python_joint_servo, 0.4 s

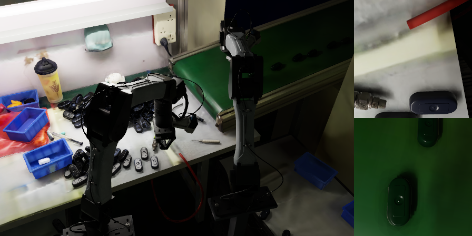R joints -11 125 121 -56 37 43, 494 -435 190, 27 -67 -70, -91 -41 5, 60. L joints -46 110 88 -68 0 49, 250 -29 87, 0 0 -100, -100 9 0, 56. Camera -576 127 935, 73 -18 -66, -24 -97 0
right.servo_j([-0.199, 2.185, 2.105, -0.971, 0.638, 0.745])
right.gripper.move(0.060)
left.servo_j([-0.799, 1.917, 1.535, -1.190, 0.001, 0.861])
left.gripper.move(0.056)

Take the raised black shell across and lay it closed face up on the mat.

right.servo_j([-0.265, 2.317, 2.187, -0.844, 0.584, 0.678])
left.servo_j([-0.801, 1.964, 1.386, -1.004, -0.003, 0.860])
left.gripper.move(0.052)
